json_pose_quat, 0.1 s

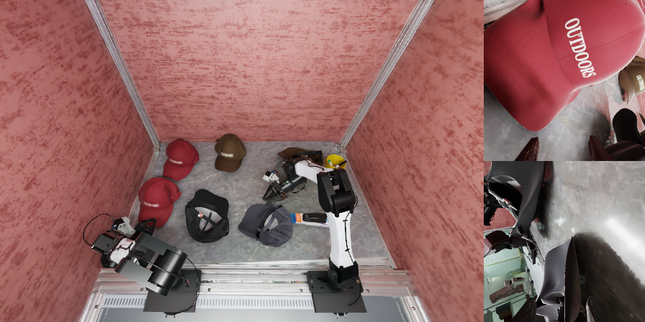R 322 -65 73, -38 79 -49, 20 -44 -87, 38. L 195 434 72, 83 -10 -56, 45 -48 75, 40. Camera -117 60 890, 63 -1 -77, 1 -100 1
{"right": {"position": [0.322, -0.065, 0.073], "rotation": [0.493, -0.842, -0.188, 0.115], "gripper": 0.038}, "left": {"position": [0.195, 0.434, 0.072], "rotation": [0.276, 0.770, 0.430, 0.382], "gripper": 0.040}}

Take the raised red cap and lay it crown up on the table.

{"right": {"gripper": 0.039}, "left": {"position": [0.194, 0.420, 0.086], "rotation": [0.300, 0.767, 0.423, 0.379], "gripper": 0.050}}
